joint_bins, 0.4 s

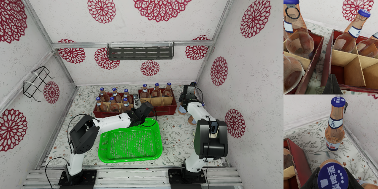R joints -5 94 64 -11 17 14, 452 -388 180, 71 -35 -61, -44 -90 0, 38. L joints -54 119 86 -11 -47 -48, 406 -46 159, 89 2 -45, 13 -97 22, 0. Camera -128 -63 865, 67 0 -74, -1 -100 -1

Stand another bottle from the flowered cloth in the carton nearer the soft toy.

128 121 143 118 130 127 0 128 128 128 128 128 128 0
